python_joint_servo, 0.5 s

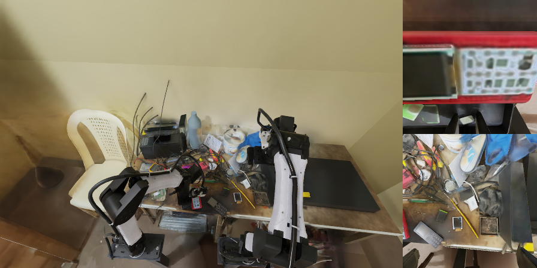R joints -13 78 98 -86 -6 -12, 271 -273 307, 44 2 -90, 1 -100 -2, 92. L joints -41 100 55 -47 2 35, 207 50 15, -3 0 -100, -97 -25 3, 15. Camera -109 -62 845, 69 5 -72, 5 -100 -2
right.servo_j([-0.225, 1.364, 1.711, -1.493, -0.113, -0.207])
right.gripper.move(0.092)
left.servo_j([-0.707, 1.742, 0.959, -0.820, 0.029, 0.613])
left.gripper.move(0.015)

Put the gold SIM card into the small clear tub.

left.servo_j([-0.667, 1.659, 1.178, -1.082, 0.013, 0.699])
left.gripper.move(0.011)
